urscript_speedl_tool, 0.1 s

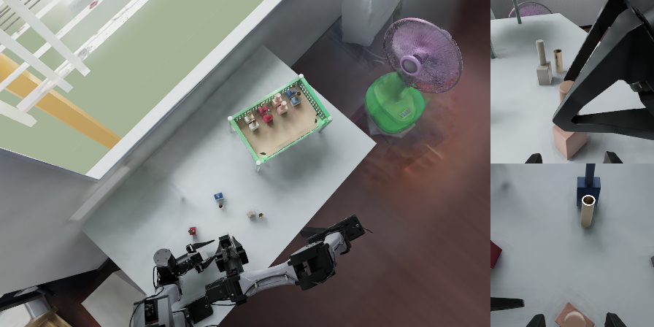R -65 1246 -64, -24 66 71, 95 1 32, 44. L -112 1267 -85, 87 20 45, 45 1 -89, 45. Camera 1322, 0 99 17, 100 0 0

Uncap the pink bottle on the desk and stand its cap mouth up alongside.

speedl(in_tool([0.000, 0.000, 0.000, 0.00, 0.00, 0.00]), a=5) # right
rq_move(255) # right
speedl(in_tool([0.000, 0.000, 0.000, 0.00, 0.00, 0.00]), a=5) # left
rq_move(96) # left
